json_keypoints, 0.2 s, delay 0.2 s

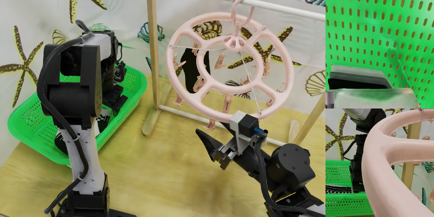R 195 2 235, 49 86 13, 86 -50 12, 56. L 309 326 62, -5 15 -99, -19 -97 -13, 90. Camera -222 12 780, 62 14 -77, 24 -97 1
{"right": {"points": [136.1, -101.3, 218.9, 162.1, 21.3, 230.1, 227.0, -16.6, 239.0]}, "left": {"points": [315.5, 308.8, 180.3, 298.8, 272.5, 54.4, 319.6, 380.0, 69.1]}}

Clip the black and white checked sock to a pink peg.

{"right": {"points": [136.2, -101.3, 218.9, 161.9, 21.5, 230.0, 227.3, -16.8, 239.0]}, "left": {"points": [311.7, 310.6, 161.7, 287.4, 276.1, 36.2, 311.3, 384.3, 51.6]}}
